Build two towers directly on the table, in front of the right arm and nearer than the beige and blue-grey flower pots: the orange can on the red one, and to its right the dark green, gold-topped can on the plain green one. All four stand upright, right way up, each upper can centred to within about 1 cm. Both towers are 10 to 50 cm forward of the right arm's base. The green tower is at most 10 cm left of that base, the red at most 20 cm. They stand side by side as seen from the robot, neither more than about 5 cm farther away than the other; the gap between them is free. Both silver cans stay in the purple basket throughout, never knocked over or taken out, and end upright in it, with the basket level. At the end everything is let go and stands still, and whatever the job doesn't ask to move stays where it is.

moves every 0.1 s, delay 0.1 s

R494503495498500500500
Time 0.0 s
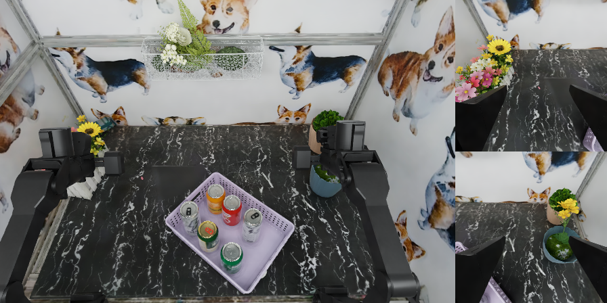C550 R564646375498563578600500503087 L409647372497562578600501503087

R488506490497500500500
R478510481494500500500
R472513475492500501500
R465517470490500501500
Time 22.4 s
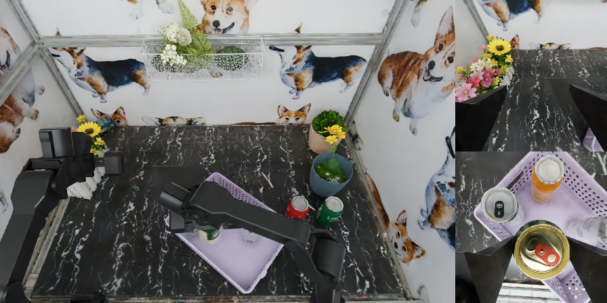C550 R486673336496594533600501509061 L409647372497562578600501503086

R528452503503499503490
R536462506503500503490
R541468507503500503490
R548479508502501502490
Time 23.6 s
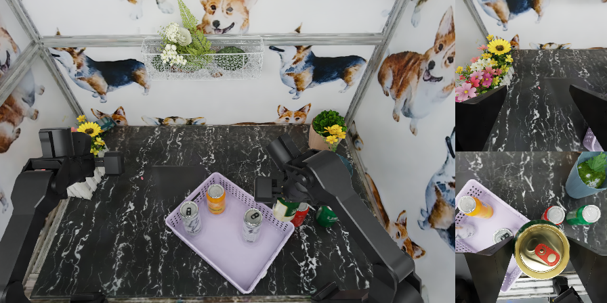C550 R544657344502594534600500492061 L409647372497563578600501503086

R548509506499509500490
R543509505500509500490
R539508504500508500490
R527506503500505500490
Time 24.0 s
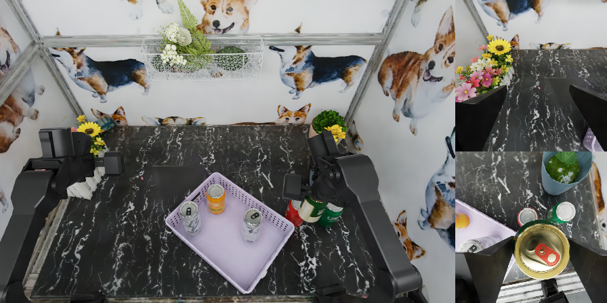C550 R562661346507594532598500480061 L409647372497563578600501503086

R519504502501504500490
R508502501
R503499501
R500498500
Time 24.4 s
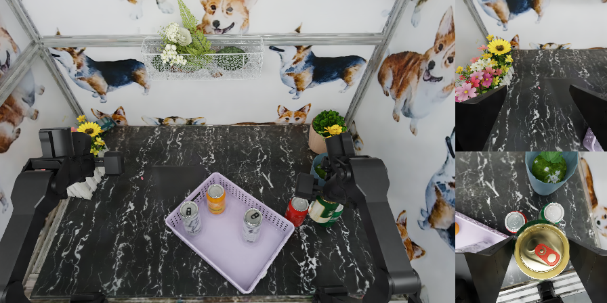C550 R566663346507595532597500476061 L409647372497562578600501503086

R500498500
R500498501
R500498501
hold
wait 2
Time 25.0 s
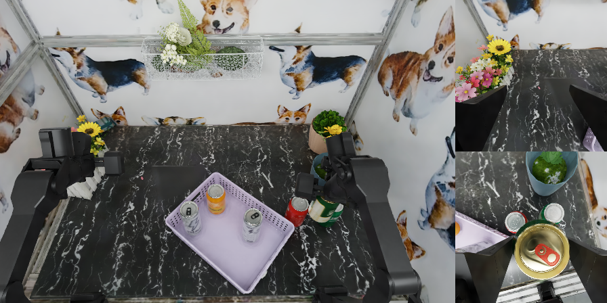C550 R566662346507594532597501476061 L409647372497562578600501503086

R504500503
R509500507
R515501511
R519500514
R522502516
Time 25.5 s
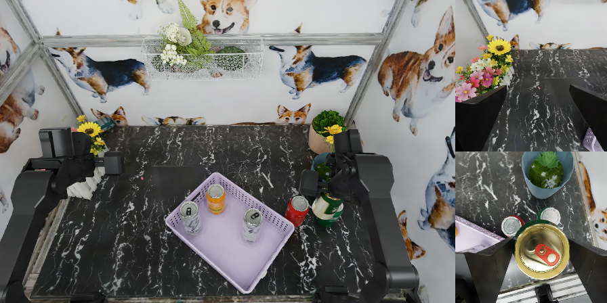C550 R572663350507594532597501476061 L409647372497562578600501503086

R522503516
R521504515
R519505515500500499490
R515509511
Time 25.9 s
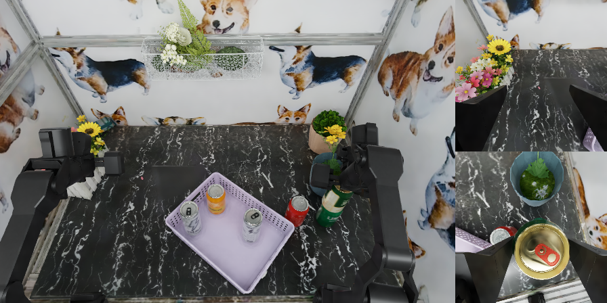C550 R580664356507594532597501476061 L409647372497563578600501503086

R510511508
R504511503
R501508502
R500506500
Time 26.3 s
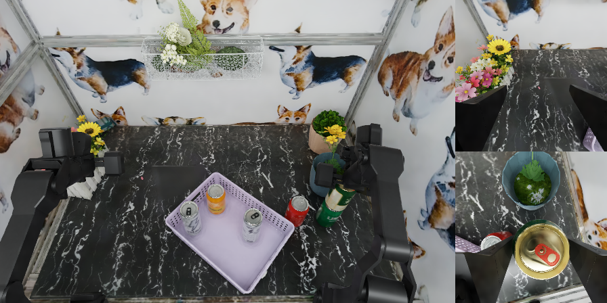C550 R583668358508594532597500476061 L409647372497563578600501503086

R500504500
R500502500
R500502500
hold
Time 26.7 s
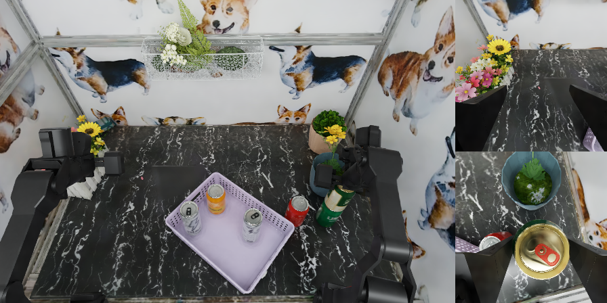C550 R583669358508594533597500476061 L409647372497563578600501503086

hold
hold
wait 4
R500501500500500500527
R500500500500500500527
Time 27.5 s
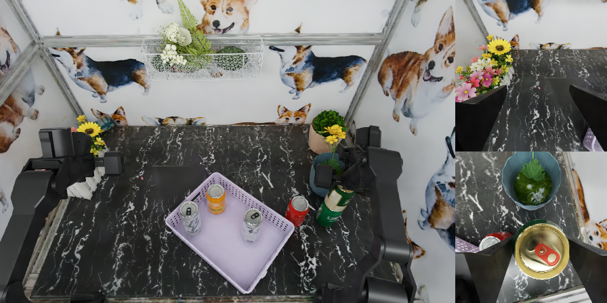C550 R583669358508594533597500476061 L409647372497563578600501503086

R500500500500500500525
R500498500500500500505
R500490500500499500500
R501484500500498500500
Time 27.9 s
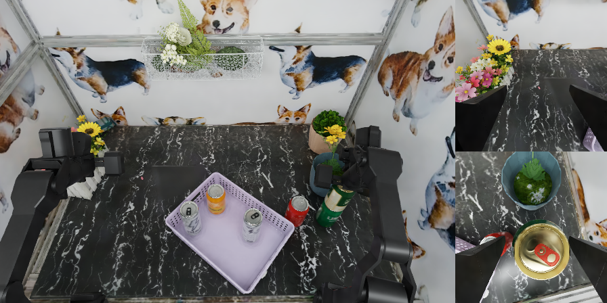C550 R583668358508594533597500477087 L409647372497563578600501503086

R498476500500494500500
R495472500500492500500
R487474501500489499500
R479478502500487500500
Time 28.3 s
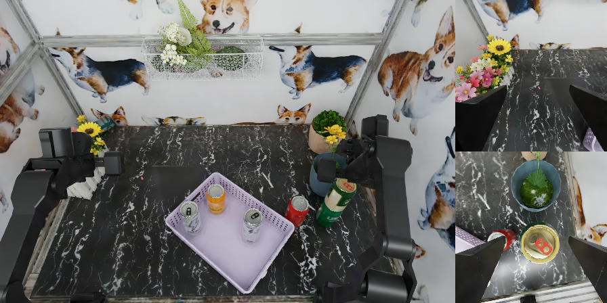C550 R581658358504594533599500487087 L409647372497563578600501503086

R470486503500485500500
R463492504500483500500
R454500505500482500500
R449505506500482500500
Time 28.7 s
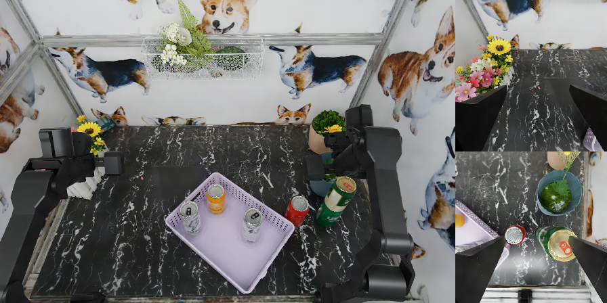C550 R566655360496594533600500510087 L409647372497563578600501503086

R444511506500482500500
R442513506500481500500
R440516506500481500500
R439517507501481500500
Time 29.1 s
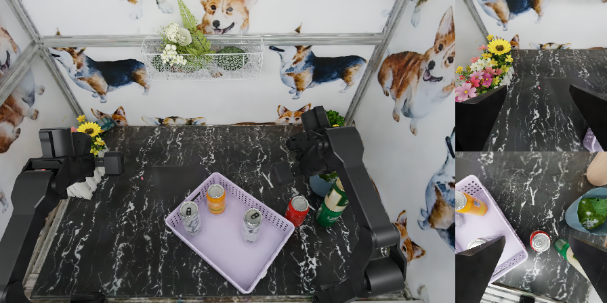C550 R543660363488594531593501536087 L409647372497563578600501503086

R438518507501481500500
R438518507500482500500
R440519506500482500500
R441518507501482500500
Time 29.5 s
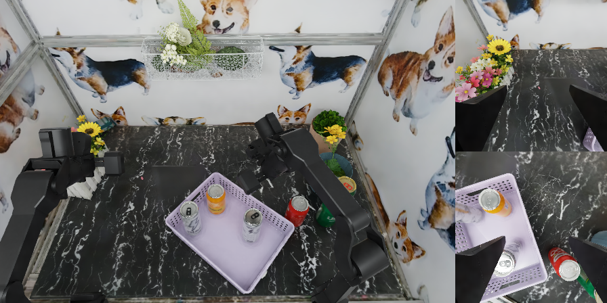C550 R519668366480594527581500558087 L409647372497563578600501503086

R444516506501483500500
R447515506500485500500
R453515505500487500500
R456513505501487501500
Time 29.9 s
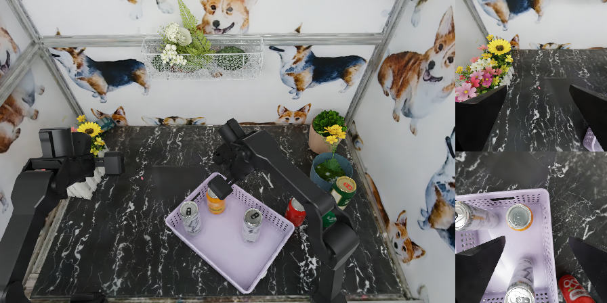C550 R498675368475594522567500574087 L409647372497563578600501503086

R468510503501490500500
R478506503501493500500
R489503501
R497500501
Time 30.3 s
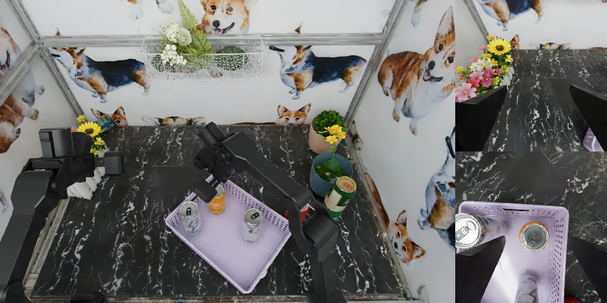C550 R488679369473594519558500581087 L409647372497563578600501503086

hold
hold
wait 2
R499504500
R499510499
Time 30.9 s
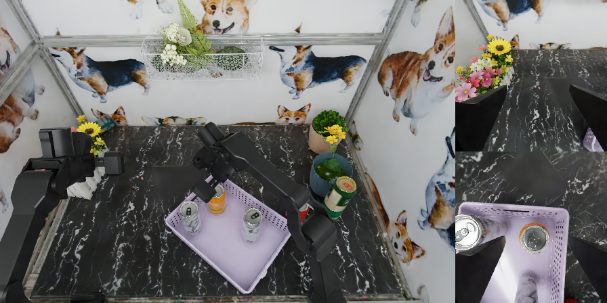C550 R488679369473594520558500581087 L409647372497563578600501503086

R500519500
R499524500
R499527501
R500528500
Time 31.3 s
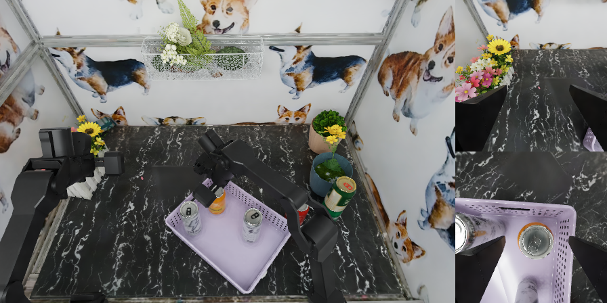C550 R487688369473594520558500581087 L409647372497563578600501503086

R500524501
R500521501
R500514501
R500510500
